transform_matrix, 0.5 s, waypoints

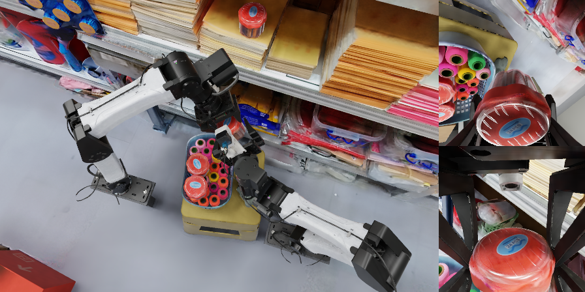R 219 -14 -29, 84 52 -18, 54 -74 40, 87. L 218 1 -2, -2 -47 -88, 53 -76 39, 67. Camera -91 -76 705, 32 11 -94, 29 -96 -1
right matrix: -0.074 0.542 0.837 0.219 0.436 -0.737 0.516 -0.014 0.897 0.404 -0.182 -0.029; gripper: 0.087
left matrix: 0.850 0.526 -0.019 0.218 0.457 -0.756 -0.469 0.001 -0.261 0.390 -0.883 -0.002; gripper: 0.067

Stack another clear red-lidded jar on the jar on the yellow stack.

right matrix: -0.074 0.542 0.837 0.219 0.436 -0.737 0.516 -0.014 0.897 0.404 -0.182 -0.030; gripper: 0.028
left gripper: 0.026
